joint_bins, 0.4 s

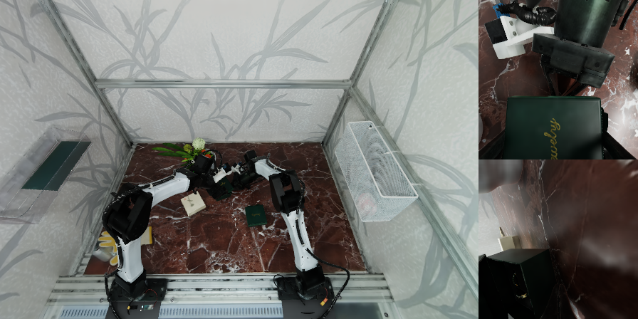R joints 19 144 111 -48 -52 11, 426 -19 11, -19 77 -61, 10 -60 -79, 0. L joints -30 114 79 -20 15 24, 408 18 74, 34 -50 -80, -85 -53 -3, 85. Camera -115 -59 905, 63 -1 -77, -1 -100 0

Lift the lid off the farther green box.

129 128 128 129 128 129 0 128 128 128 128 128 128 220
